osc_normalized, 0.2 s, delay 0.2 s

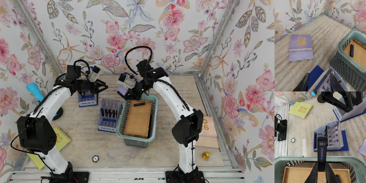R 343 2 265, -1 72 -69, 96 -18 -20, 13. L 440 132 248, 39 -79 -48, -83 -53 19, 34. Camera -123 -61 884, 63 0 -78, 0 -100 -1

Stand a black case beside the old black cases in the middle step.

[0.003, 0.000, 0.006, 0.014, -0.007, 0.012, 0.85, -0.116, -0.100, 0.049, -0.099, -0.109, -0.164, 0.26]
